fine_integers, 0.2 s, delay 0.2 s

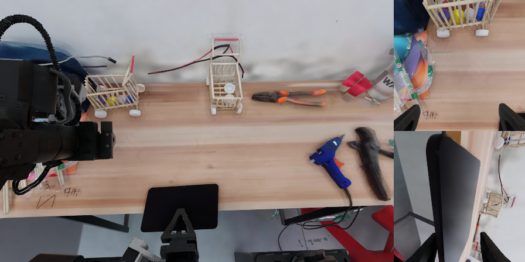R 107 26 14, 91 -1 -40, 40 7 91, 51. L 258 215 129, 45 0 -89, 0 -100 1, 94. Camera 57 4 545, 46 -3 -89, -3 -100 2
10719,2642,1357,14504,15439,9340,5083,25767,21480,12883,30522,18,7218,9400

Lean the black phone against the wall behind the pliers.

11089,3007,3715,14920,15312,9723,1563,25764,21467,12880,30542,41,7208,9400
